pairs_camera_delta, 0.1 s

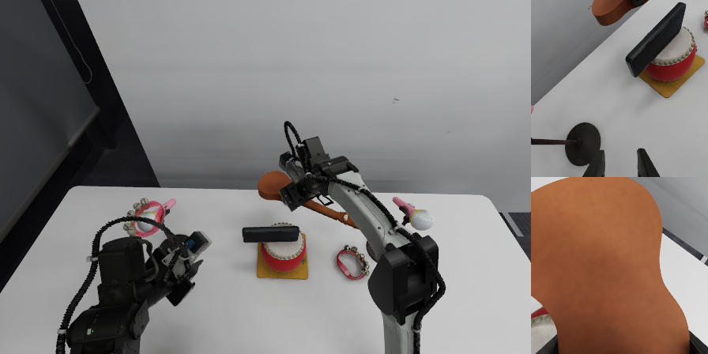R 91 53 827, -25 27 93, 82 -46 35, 80. L -157 180 603, 37 -12 92, 71 67 -20, 25. Camera 840, 0 -67 -74

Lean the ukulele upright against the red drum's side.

R: position x=-3 y=-11 z=-49 rotation rx=+3.4 ry=+7.5 rz=+10.3 grip=-41 | L: position x=+19 y=-11 z=+0 rotation rx=+9.6 ry=+1.6 rz=+4.8 grip=-1
